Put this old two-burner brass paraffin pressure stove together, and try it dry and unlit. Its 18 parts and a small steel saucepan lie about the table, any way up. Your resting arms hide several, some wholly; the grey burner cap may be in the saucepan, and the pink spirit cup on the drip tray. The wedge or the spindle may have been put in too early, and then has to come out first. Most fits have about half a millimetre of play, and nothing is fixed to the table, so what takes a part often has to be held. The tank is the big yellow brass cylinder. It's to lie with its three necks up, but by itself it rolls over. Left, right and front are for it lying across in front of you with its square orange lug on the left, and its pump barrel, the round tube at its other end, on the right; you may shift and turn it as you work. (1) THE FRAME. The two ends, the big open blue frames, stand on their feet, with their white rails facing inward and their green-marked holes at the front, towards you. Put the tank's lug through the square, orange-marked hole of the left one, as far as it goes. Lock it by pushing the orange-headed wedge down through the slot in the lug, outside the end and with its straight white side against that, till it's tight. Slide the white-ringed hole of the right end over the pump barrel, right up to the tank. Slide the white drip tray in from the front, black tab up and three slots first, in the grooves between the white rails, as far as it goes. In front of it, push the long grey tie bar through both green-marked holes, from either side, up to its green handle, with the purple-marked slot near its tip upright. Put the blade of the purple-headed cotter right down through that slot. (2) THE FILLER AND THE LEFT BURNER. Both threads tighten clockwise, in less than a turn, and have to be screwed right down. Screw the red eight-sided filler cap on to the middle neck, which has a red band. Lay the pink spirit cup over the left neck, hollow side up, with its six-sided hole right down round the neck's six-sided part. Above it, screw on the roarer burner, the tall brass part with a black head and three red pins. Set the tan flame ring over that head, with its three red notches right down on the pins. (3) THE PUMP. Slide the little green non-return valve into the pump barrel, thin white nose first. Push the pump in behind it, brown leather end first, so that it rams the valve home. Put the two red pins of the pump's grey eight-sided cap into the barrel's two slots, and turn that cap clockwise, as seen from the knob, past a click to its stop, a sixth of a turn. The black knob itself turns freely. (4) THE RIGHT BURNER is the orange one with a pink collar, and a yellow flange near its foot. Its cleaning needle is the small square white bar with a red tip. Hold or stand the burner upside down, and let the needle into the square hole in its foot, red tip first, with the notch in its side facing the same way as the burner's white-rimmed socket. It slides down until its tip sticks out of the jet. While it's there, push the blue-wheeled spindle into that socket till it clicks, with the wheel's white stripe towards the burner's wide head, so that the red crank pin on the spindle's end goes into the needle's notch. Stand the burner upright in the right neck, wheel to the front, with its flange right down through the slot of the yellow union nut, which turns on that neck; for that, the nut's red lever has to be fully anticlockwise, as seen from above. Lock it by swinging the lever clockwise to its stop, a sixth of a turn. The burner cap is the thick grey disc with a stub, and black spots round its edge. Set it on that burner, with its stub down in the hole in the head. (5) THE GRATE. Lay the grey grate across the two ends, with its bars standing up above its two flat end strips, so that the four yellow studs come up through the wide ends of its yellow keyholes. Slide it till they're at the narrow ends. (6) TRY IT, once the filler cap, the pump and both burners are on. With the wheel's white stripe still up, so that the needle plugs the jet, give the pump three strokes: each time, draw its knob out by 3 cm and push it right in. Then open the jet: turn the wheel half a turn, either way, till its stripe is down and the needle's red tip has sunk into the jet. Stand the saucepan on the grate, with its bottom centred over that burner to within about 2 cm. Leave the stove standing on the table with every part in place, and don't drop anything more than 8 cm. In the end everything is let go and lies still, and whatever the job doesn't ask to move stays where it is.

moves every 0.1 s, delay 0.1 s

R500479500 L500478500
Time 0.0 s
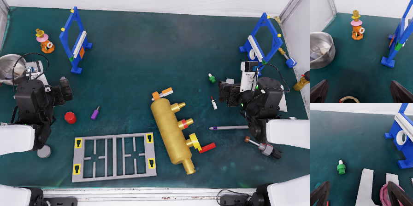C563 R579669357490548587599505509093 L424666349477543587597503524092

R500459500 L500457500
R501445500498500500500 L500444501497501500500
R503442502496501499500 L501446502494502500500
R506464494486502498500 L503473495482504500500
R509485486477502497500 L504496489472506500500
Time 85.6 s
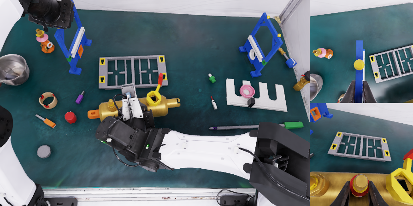C563 R495657328490546588599493515029 L446628375509586551599500483008

L503502467496495500492
L502501466497495500492
L500505463497494500492
L501510456495493501492
L501509467496494501492
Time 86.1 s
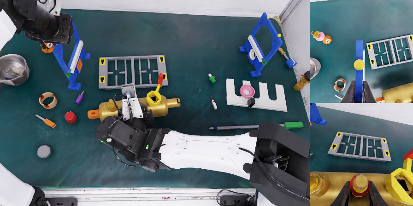C563 R495657328490546588599493515029 L448626359507587549599499487008

L500508468497494501492
L498513465496493501492
L498517457495492502492
L498513467496493501492
L497514467497492501492
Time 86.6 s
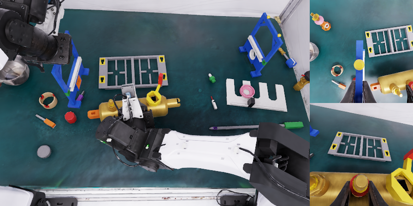C563 R495657328490546588599493515029 L450625344505587549600499492008

L496518466496491502492
L496523463495490503492
L497519468496491502492
L497520475497489502492
L497523481497489503492
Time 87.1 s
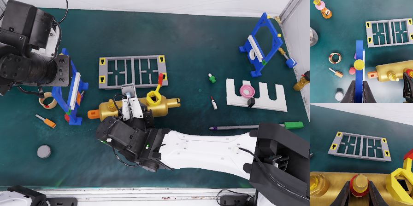C563 R495657328490546588599493515029 L451626331503587550600498499008

L498524484496489503492
L497522489497489503492
L496518492498490503492
L496517493499491503492
L496516494499492503492
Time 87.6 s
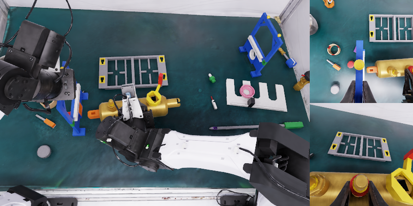C563 R495657328490546588599493515029 L453631324498587549600498507008

L497516495499492503492
L497516495499492503492
L496515497498493503492
L495513499498495503492
L494511500498496504492
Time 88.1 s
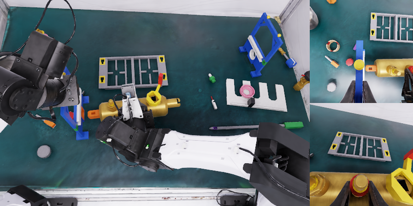C563 R495657328490546588599493515029 L454632322497587550599497512008

L494512500498497504492
L494512500498497504492
L494512500498497504492
L495510500498498504492
L497506501498499503492
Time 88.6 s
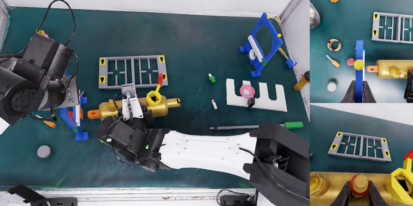C563 R495657328490546588599493515029 L453634322494587549599498515008

L499505501
L500504501
L500502500
hold
hold
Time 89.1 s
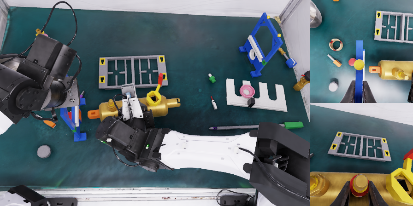C563 R495657328490546588599493515029 L452635322492587548599501516008

hold
L504502500500500499492
L507503500
L509505501500500498492
L510506501
L508505502
L508503502501499498492
L507502502
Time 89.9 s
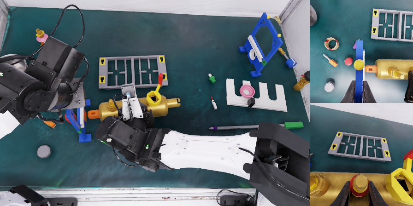C563 R495657328490546588599493515029 L456637322493588548599500515008

L506501501
L505501501
L504501502
L504500502
L505499502
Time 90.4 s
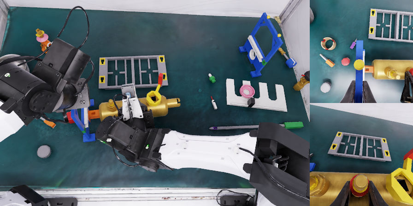C563 R495657328490546588599493515029 L458638322494587548599499515008

L504498502
L503497502
L502496502
L502496502
L502496502
